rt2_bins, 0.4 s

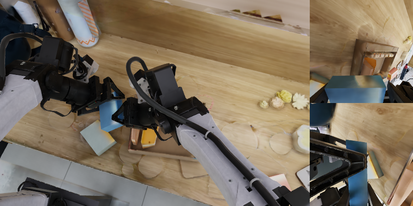R 269 143 121, -13 77 -62, 27 -58 -77, 22. L 308 187 111, 28 -55 -79, 36 -70 62, 84. Camera 110 -4 704, 36 11 -93, 29 -96 0

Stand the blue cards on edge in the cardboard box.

0 129 128 140 125 120 126 255 127 140 162 134 117 132 21
